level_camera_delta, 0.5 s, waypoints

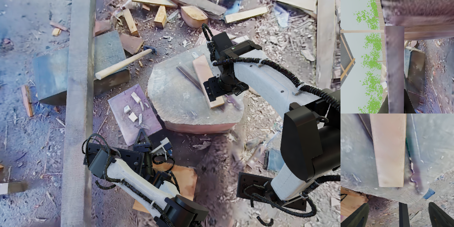R 117 691 220, 0 100 -3, 95 1 30, 82. L -191 806 100, -13 7 99, 1 100 -7, 12. Camera 991, -9 97 21, 100 10 0

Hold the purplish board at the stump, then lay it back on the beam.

R565457458492499495501 L494501498499494498488
